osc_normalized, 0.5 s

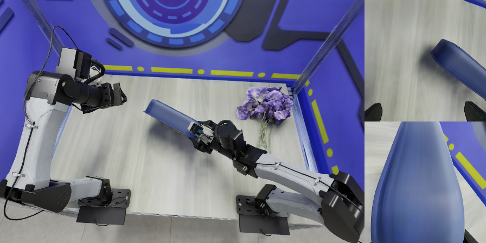R 237 -39 167, 60 69 -41, 79 -46 40, 68. L 255 248 314, 44 -23 -87, 10 -95 30, 91. Camera -130 -8 873, 50 3 -87, 5 -100 0

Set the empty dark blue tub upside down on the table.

[-0.001, 0.001, 0.004, -0.175, -0.194, 0.130, -0.08, 0.079, 0.351, -0.010, 0.230, -0.038, -0.077, -1.00]
